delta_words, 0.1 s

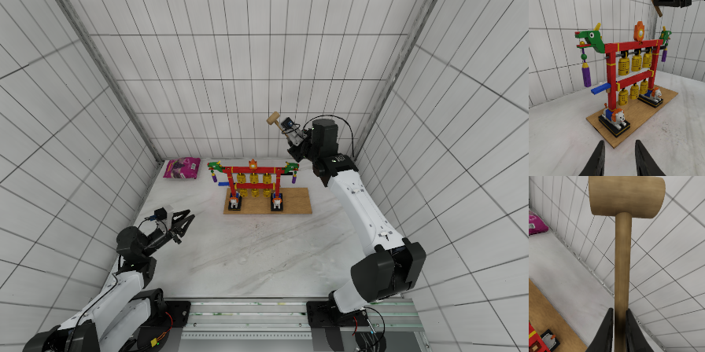R 93 427 533, -39 32 86, 71 -49 50, 11. L -275 608 326, 67 4 74, 74 -1 -67, 30. Camera 794, -1 77 64, 100 1 0

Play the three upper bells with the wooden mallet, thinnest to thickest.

R right 23 down 25 away 19 tipnear 4 cw 1 tipright 2 close 11 L right 0 tipaway 0 close 1
